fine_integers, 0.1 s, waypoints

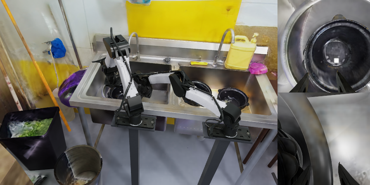R 389 238 92, 41 11 -91, 0 -99 -12, 46. L 361 433 175, 40 -1 -92, 0 -100 1, 46. Camera -698 103 1085, 74 12 -66, 15 -99 0
38931,23804,9184,-29608,411,-6323,4641,36095,43313,17497,30602,23,6435,4648

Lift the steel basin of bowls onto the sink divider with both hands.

39042,23799,9266,-29619,456,-6287,150,36098,43316,17505,30632,-19,6479,4582
